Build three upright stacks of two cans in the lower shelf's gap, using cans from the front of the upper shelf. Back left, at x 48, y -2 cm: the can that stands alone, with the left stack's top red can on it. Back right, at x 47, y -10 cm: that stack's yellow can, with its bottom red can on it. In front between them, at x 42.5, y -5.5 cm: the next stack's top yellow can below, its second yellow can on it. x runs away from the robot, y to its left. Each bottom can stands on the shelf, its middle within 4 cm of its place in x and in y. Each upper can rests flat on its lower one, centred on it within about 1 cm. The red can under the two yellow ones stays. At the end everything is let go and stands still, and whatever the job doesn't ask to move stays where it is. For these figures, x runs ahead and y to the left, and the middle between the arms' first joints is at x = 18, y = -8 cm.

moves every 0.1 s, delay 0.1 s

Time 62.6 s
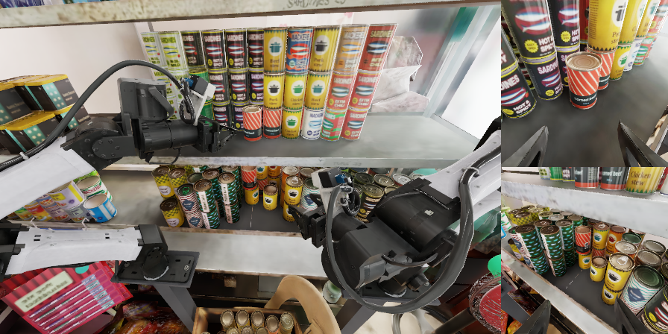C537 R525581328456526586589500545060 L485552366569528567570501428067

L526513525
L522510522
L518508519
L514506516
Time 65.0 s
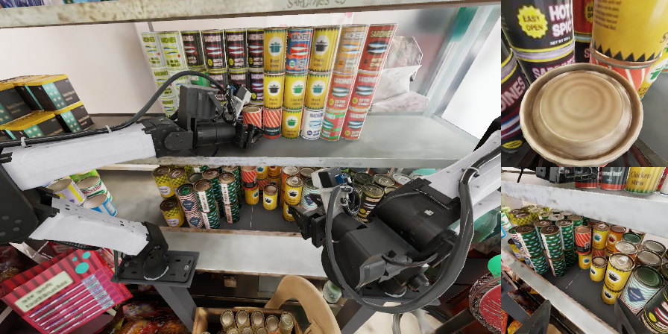C537 R525581328456526586589500545060 L500561380568531567570502428067

L500497501
hold
hold
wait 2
L499500500500500500473
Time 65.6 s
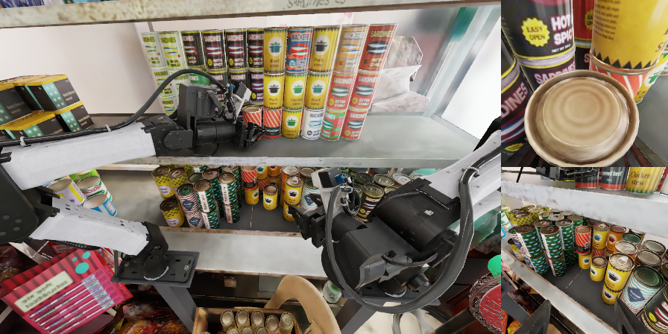C537 R525581328456526586589500545060 L500560380568530567570502428067

L500500500500500500473
L500500500500500500487
L500500500500500500488
L500500500500500500488
L500500500500500500488
L497493496
L493487493
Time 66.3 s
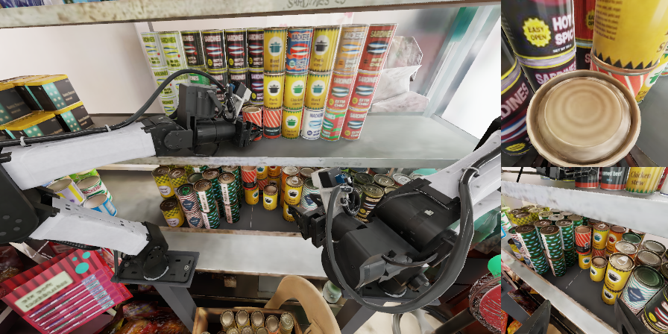C537 R525581328456526586589500545060 L500559380568531567570502428052

L488479482
L483473472
L483469471503499497490
L488466467504498495490
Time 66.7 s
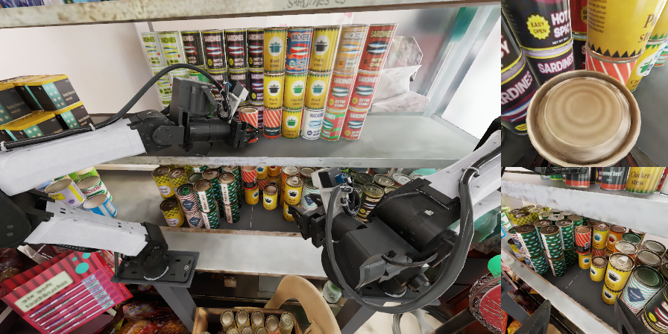C537 R525581328456526586589500545060 L496557374567535565569504427052

L491469464503497495490
L491473462502495495490
L490478478501493495490
L488479479501491494490
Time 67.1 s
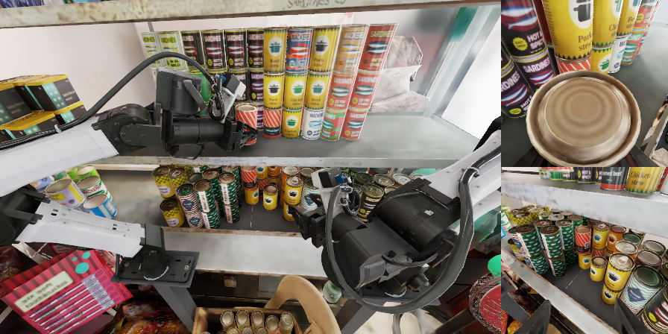C537 R525581328456526586589500545060 L496551361570533564566505425052

L487481474501491495490
L488482473501493495490
L486480474501491494490
L485481472500489494490
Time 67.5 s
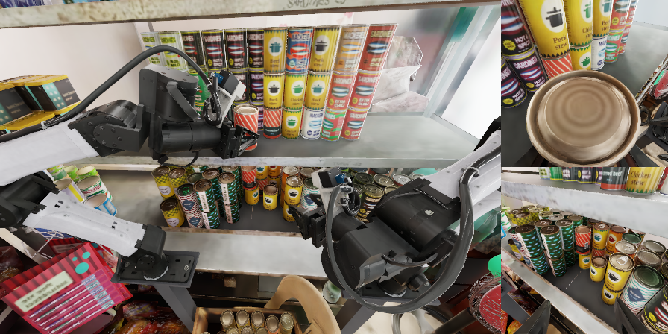C537 R525581328456526586589500545060 L495548349569533565566507426052

L487484478500490493490
L488489481500487492490
L487496477500487494490
L490496479500488493490
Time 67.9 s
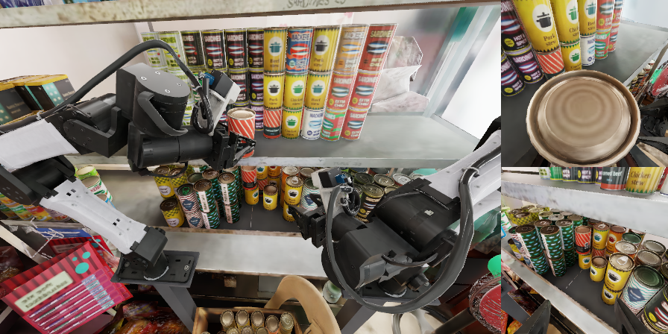C537 R525581328456526586589500545060 L493547337567535566567511426052

L493504489499486489490
L495517495499485488490
L494527496499486490490
L496539499501487494490
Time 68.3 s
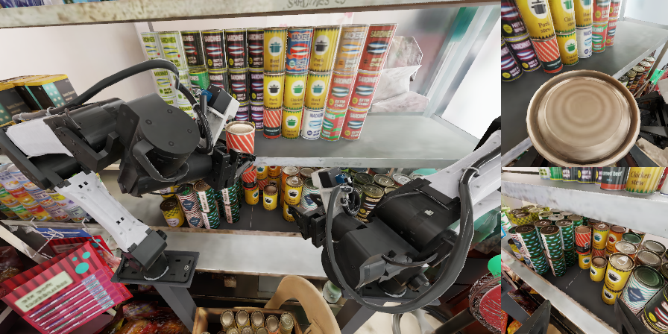C537 R525581328456526586589500545060 L493552331562533571573507432052

L499543502501488494490
L499543505502489494490
L498529504502491494490
L497530505503492496490
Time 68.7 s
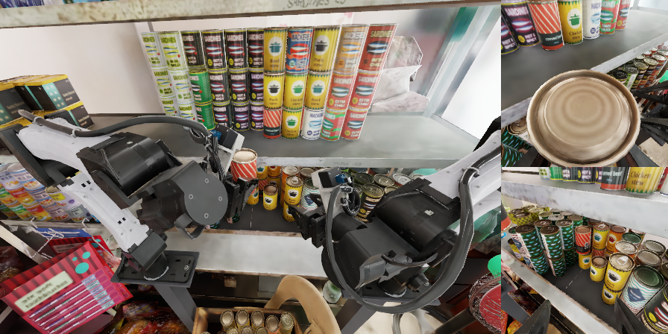C537 R525581328456526586589500545060 L495567331557533575579505439052

L498533505503492496490
L498541505504491497490
L497531504504493497490
L497530507504493496490
